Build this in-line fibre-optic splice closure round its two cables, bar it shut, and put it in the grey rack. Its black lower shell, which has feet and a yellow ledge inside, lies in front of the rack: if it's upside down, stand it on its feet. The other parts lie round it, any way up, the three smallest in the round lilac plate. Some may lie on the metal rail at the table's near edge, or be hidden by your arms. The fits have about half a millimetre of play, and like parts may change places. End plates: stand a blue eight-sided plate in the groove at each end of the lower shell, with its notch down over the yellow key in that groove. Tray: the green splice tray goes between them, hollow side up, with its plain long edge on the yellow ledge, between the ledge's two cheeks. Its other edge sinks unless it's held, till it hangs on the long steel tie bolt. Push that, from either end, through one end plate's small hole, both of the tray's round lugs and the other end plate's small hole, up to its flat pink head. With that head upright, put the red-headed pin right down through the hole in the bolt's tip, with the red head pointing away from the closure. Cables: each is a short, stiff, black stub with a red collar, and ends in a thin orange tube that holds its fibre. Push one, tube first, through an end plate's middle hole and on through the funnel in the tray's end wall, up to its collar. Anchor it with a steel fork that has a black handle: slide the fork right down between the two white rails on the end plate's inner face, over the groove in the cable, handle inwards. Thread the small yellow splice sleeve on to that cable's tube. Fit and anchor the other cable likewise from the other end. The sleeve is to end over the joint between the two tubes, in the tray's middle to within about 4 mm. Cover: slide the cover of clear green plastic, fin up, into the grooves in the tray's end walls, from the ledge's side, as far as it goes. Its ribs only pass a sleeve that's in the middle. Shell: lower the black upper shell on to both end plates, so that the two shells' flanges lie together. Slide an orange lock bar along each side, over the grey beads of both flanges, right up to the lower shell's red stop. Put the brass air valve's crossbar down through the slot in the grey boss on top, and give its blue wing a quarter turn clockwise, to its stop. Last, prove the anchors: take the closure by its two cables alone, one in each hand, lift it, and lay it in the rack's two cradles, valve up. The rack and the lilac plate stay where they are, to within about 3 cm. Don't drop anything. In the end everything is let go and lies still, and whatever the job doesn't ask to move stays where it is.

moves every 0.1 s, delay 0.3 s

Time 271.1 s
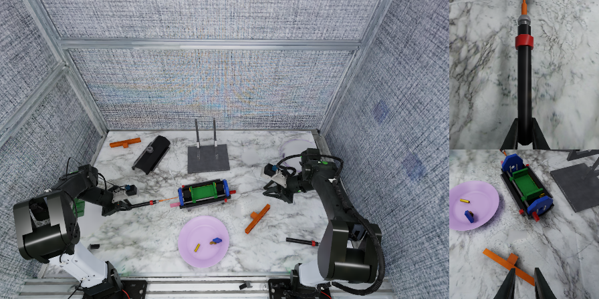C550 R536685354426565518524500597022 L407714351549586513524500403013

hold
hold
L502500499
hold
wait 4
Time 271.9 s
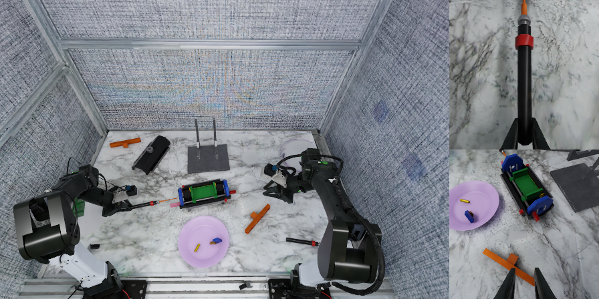C550 R536685354426565518524500597022 L407714351549586512524500403013

L505500502
L510500503
L514500504
L515499507
L514500508
L514500509
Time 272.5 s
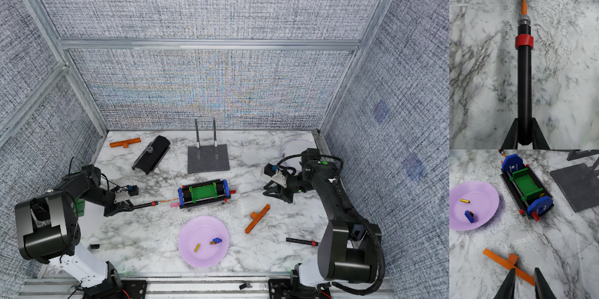C550 R536685354426565518524500597022 L409714350550586511524499403013

L514500508
L513500509
L511500508
L508500508
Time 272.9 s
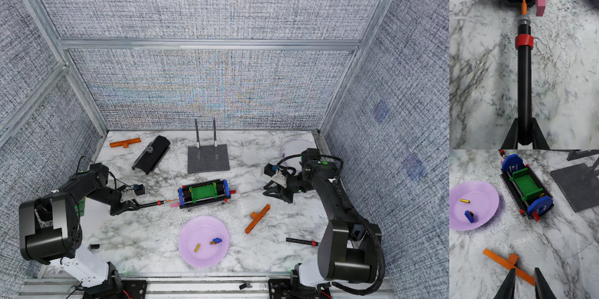C550 R536685354426565518524500597022 L415714351550586510523498403013

L504500507
L501500506
L499500506
L499500506
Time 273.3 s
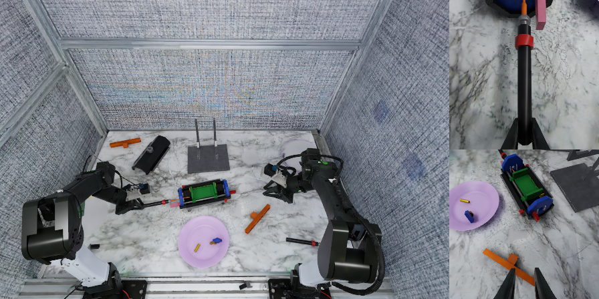C550 R536685354426565518524500597022 L419714352550586510524498403013

L499500506
L498499506
L499500506
L499500506
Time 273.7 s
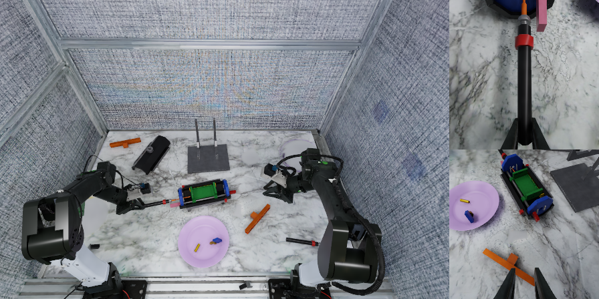C550 R536685354426565518524500597022 L419714352550586510524497403013

L499499506
L499499506
L499500505
L499499506
L499500505
L499500505
L499500504
L499500505
L499499505
L499499506
L499499506
L499500506
L499500506
L499500506
L499500506
L499500506
L499500505
L499500503
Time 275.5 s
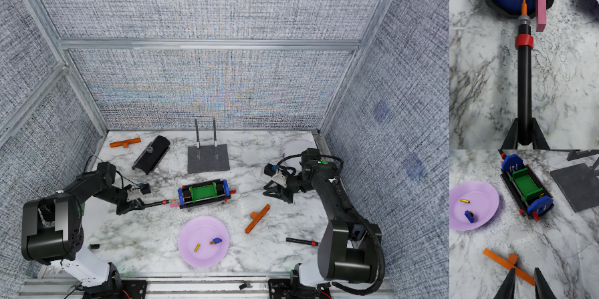C550 R536685354426565518524500597022 L419714352550586510524498403013

L499500502
hold
hold
hold
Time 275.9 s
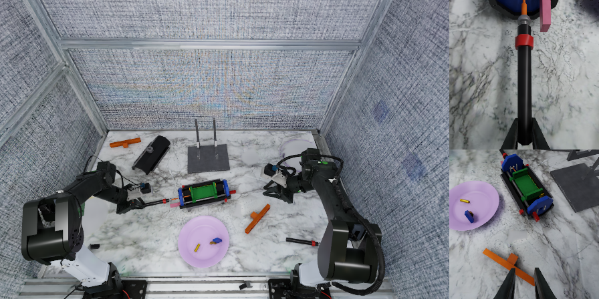C550 R536685354426565518524500597022 L419714353549586512524500403013

L503500501
L507500502
L511500503
L512500503
L512500503
L512500503
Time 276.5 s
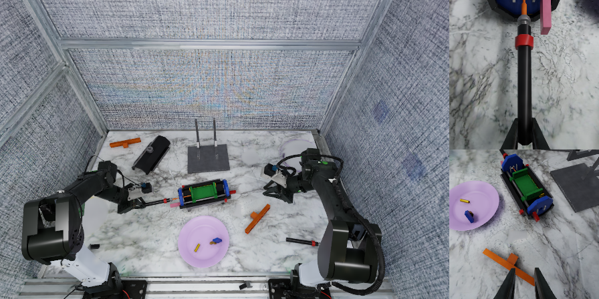C550 R536685354426565518524500597022 L421714354549586512524500403013

L511500503
L508500502
L504500501
hold
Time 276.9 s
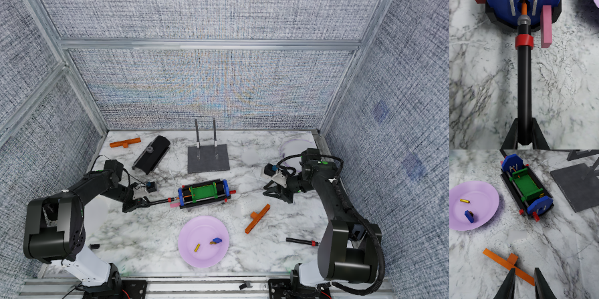C550 R536685354426565518524500597022 L425714355549586512524500403013

hold
hold
hold
L504499501501500500509
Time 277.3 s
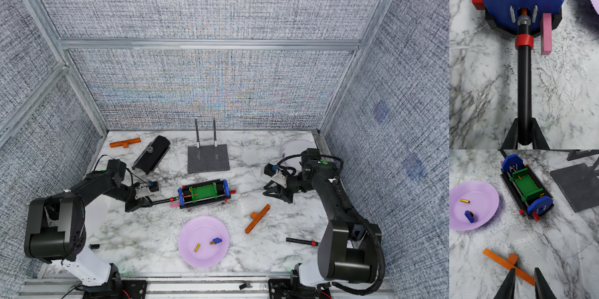C550 R536685354426565518524500597022 L426714355549586512524499403013

L508498503
L510498503
L510499504
L509499503
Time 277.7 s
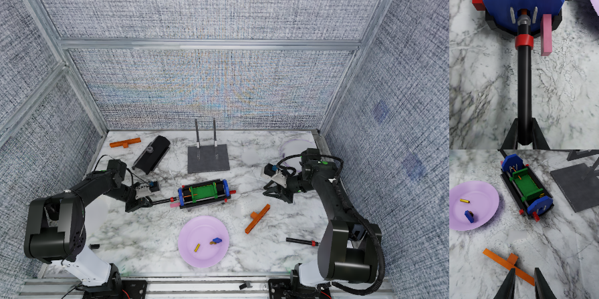C550 R536685354426565518524500597022 L427714355550586512524500403014

L509499503
L509499503
L509499503
L508499504
